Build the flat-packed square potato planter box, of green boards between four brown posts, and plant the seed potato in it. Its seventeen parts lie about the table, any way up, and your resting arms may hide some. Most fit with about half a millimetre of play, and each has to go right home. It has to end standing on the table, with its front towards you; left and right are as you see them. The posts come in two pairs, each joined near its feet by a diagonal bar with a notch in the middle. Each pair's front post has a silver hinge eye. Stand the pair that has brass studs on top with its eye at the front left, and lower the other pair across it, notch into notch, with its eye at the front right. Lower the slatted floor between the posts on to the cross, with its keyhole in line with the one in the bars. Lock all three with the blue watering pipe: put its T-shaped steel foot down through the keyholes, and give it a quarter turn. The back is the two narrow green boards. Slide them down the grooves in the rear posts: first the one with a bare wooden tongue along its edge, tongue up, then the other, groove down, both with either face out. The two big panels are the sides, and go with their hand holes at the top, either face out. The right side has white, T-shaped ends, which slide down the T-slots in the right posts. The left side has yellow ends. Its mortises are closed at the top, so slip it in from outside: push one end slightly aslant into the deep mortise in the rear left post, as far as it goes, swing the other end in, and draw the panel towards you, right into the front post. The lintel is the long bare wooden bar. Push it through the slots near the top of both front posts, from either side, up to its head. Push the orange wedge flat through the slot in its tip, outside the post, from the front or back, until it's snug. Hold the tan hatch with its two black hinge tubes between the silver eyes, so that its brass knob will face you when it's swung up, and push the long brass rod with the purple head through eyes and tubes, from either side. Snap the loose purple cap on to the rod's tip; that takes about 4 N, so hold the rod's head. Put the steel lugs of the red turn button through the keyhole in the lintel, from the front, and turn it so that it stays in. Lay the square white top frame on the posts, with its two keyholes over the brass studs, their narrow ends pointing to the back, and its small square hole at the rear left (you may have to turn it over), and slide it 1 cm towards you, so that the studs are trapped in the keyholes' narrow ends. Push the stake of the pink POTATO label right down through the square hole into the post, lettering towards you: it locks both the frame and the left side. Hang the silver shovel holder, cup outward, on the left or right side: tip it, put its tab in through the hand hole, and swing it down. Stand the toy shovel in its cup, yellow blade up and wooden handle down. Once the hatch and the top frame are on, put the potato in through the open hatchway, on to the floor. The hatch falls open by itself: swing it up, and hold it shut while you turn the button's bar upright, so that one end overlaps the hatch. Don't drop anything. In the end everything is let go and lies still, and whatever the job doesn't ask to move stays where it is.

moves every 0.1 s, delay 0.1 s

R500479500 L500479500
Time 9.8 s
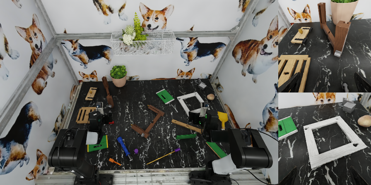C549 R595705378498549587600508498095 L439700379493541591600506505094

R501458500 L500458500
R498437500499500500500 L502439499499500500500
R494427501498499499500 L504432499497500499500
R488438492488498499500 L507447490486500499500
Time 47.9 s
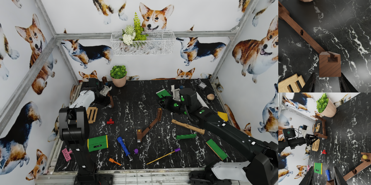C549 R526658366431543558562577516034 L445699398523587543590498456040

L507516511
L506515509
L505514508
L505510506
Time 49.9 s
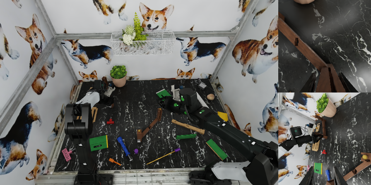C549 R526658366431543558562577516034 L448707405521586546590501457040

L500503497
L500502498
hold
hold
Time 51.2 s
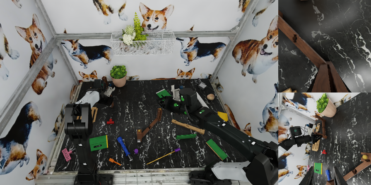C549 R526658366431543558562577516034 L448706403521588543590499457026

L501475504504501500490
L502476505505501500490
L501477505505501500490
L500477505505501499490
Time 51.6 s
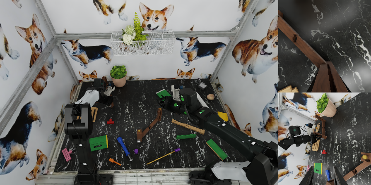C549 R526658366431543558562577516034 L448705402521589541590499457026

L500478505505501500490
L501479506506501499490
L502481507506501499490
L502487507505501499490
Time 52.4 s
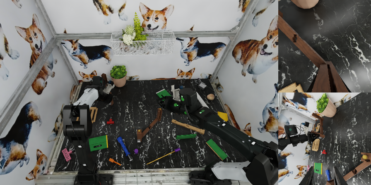C549 R526658366431543558562577516034 L448699403522587544590500457026

L499502502
L500502502
L500503501
L500503500
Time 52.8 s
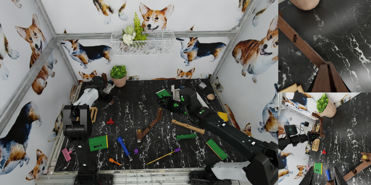C549 R526658366431543558562577516034 L448699404522587545590500456026

L500503500
L500503499
L499503499
R502499504503497498500 L500490493
R504497508506493495500 L501476487499499500490
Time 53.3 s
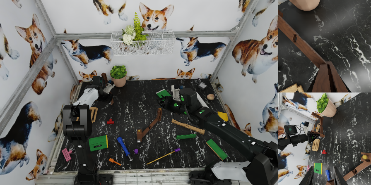C549 R526658366431543558562577516034 L448699404522586546590500456026

R506495511509490493500 L501463481
R502497508507490493500 L500462482
R501508505506488492500 L505457480501497500490
R502518503506486491500 L509460475500496500490
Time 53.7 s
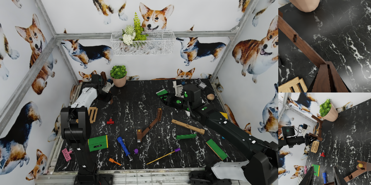C549 R529654370430540559563573526034 L448691401522586546590501456026

R505524505507485491500 L513462469498496500490
R503521503506487493500 L510472473497496500490
R502524500507486493500 L511475472496495500490
R503528499508485493500 L513477470496493500490
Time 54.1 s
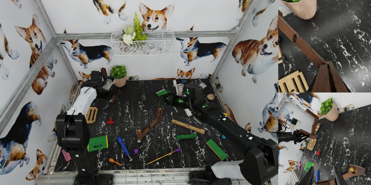C549 R531657373427541555565566537034 L453679395522585548590501456026

R506532501509485493500 L516474467496492501490
R505529501507488494500 L513476472497493501490
R504528498508487495500 L514478471498493501490
R505527497510486496500 L514481471497491501490
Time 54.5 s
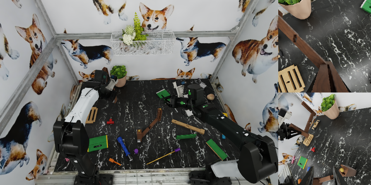C549 R535663374424541551564559548034 L460672388522585548591500458026

R509531497511485495500 L518479468497490501490
R506528497508487496500 L512483473497491501490
R505527495509486497500 L514483472497491501490
R506527493511486497500 L515483472498490502490
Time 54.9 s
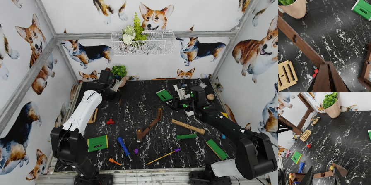C549 R538669375421539547561552559034 L468666380521585548592499461026

R510532492512485497500 L518481469498489502490
R506528492509488497500 L513483475499490502490
R506526491510487498500 L513483475499490502490
R507526489512487499500 L513485475499488502490
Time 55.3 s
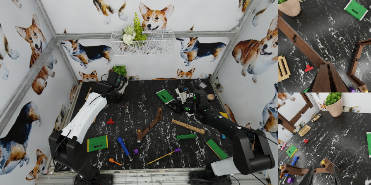C549 R542675374418537544557543570034 L478661373520586548593498464026

R510531488513486499500 L516486471499487503490
R508527489509488499500 L512488476499489503490
R506524487511488499500 L512488476500488503490
R507522485513487500500 L512489476500487503490
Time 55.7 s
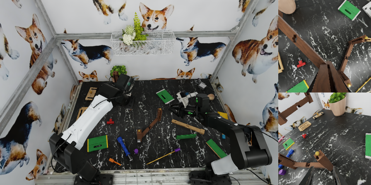C549 R546682373415533541552534579034 L487658365519586548595497468026

R510529483513487500500 L515490474500486504490
R507526485509489500500 L510493479499488504490
R506524483510489501500 L510497481499487504490
R507521481513489501500 L512503482498486505490
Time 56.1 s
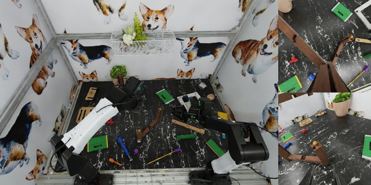C549 R550688371413529539546523586034 L497652357519585550596495472026

R510526479514488501500 L517506479498485507490
R507523481510490501500 L513507483498488507490
R506520480511490502500 L512508484499487507490
R506520478512489502500 L511509485499486507490
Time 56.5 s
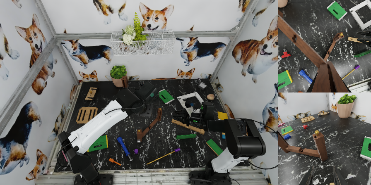C549 R554693369410525537540512591034 L507652350517586549597493477026

R509524476513489503500 L516509483500485508490
R506521478510491503500 L511510486500488508490
R501513482506492502500 L510515487501488508490
R497505486504494502500 L509518488501487509490
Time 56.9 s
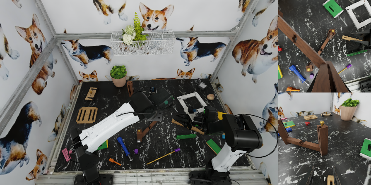C549 R558699365408520534535501594034 L517652344515586548598492483026

R496503488501495502500 L515519488502486509490
R497504489498496502500 L511517492502488509490
R497506489496496502500 L508524493502489509490
R497507489496497503500 L505528497502488509490
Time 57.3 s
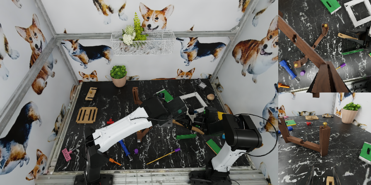C549 R558698365407518533533495594034 L527657339512587548599492490026

R497507490495497502500 L508533499503488509490
R498507492495498502500 L505528501504490509490
R499504496496499501500 L504533504504492509490
R499503498 L500536509505493507490
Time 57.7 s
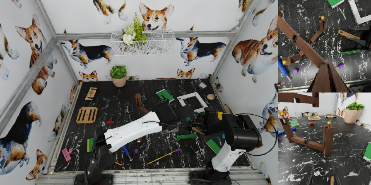C549 R557699363406517530530497595034 L533665336508588546600493496026

R500503499 L499544513505493508490
R500502499 L496541511504494509490
L494541513505495508490
L490542515505495508490
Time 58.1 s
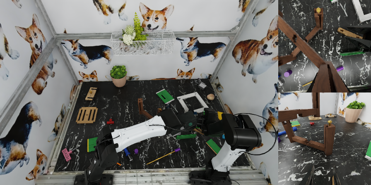C549 R557699362406517530530500595034 L537675337507588547600493499026

L487537514505495508490
L486533513505496507490
L487530513505496507490
L485532511505496508490
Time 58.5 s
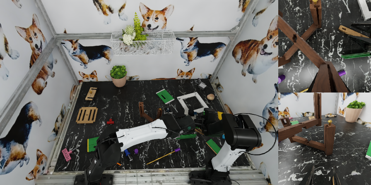C549 R557700362406518530530500595034 L538685338506588547600493499026

L484527510505496508490
L484525510504496508490
L482522510504496509490
L482521510504496509490
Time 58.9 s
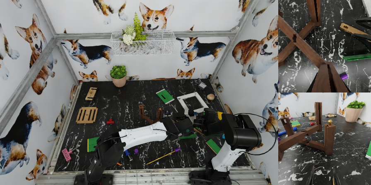C549 R557700362406518530530500595034 L539691338507588547600492499026

L481521509504496510490
L479522509503496511490
L479523508503496511490
L479523508503496511490
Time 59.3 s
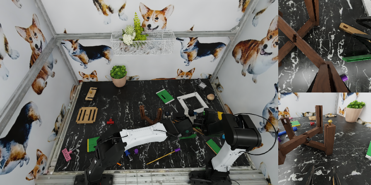C549 R557700362406518530530500595034 L539693338509587548600490499026

L478520508503496511490
L478517508503496511490
L478514508503496511490
L478514507503496511490
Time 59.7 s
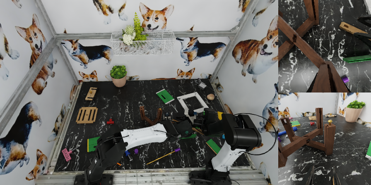C549 R557700362406518530530500595034 L539695339509587548600490499026

L477514507503496511490
L479513506503496511490
L484508505502497508490
L490502503502498505490
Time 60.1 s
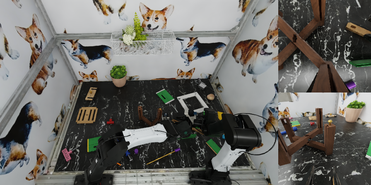C549 R557700362406518530530500595034 L536698340502587550600496501026

L494499501
L497498500
hold
L501498499
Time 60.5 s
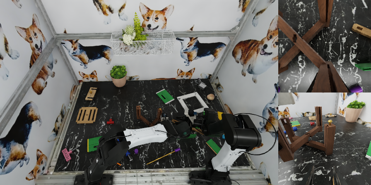C549 R557700362406518530530500595034 L534699341498586551600500503026

L501498499
L501498499
L502498499
L502498499
L501498499
L501498499
L501498499
L502501498
L503504497500499499490
L503507497
L504507497
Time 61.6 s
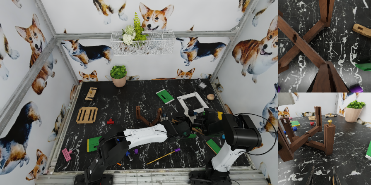C549 R557700362406518530530500595034 L534699341498586551600500504026

L503507498
L503505498
L503506499
L503506499
